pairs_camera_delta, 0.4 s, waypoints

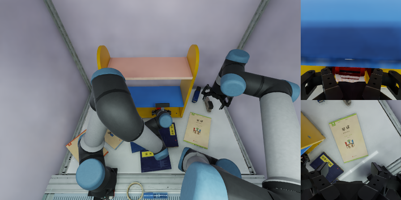R 339 20 737, 0 66 75, 76 49 -42, 85. L 75 83 1024, -4 -11 99, 100 -3 3, 58. Camera 898, -1 -64 -77

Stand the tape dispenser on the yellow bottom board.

L: position x=+2 y=-5 z=+6 rotation rx=+0.0 ry=+0.2 rz=-0.3 grip=-40
